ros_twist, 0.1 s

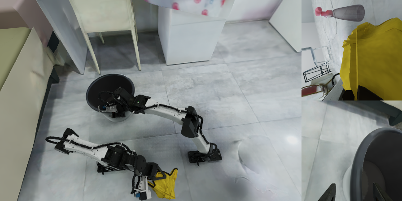R 247 261 257, 20 76 -61, 93 5 36, 53. L -110 4 234, -32 -81 -49, 19 45 -87, 8. Camera -184 50 1003, 54 -3 -84, -9 -100 -2

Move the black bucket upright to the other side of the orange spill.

right_twist: {linear: {x: 0.002, y: 0.003, z: 0.006}, angular: {x: 0.04, y: -0.01, z: 0.02}}
right_gripper: {position: 0.054}
left_twist: {linear: {x: 0.000, y: 0.000, z: 0.000}, angular: {x: 0.00, y: 0.00, z: 0.00}}
left_gripper: {position: 0.000}
